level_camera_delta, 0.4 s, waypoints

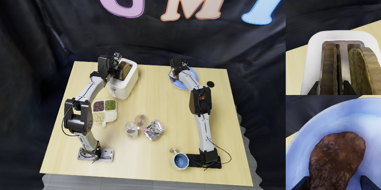R 275 981 670, 27 84 48, 84 4 -54, 72. L -141 821 605, 31 66 69, 91 0 -41, 35. Camera 1002, 1 89 46, 100 -1 0

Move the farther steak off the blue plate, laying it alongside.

R498500500500499500483 L500501500500500500490
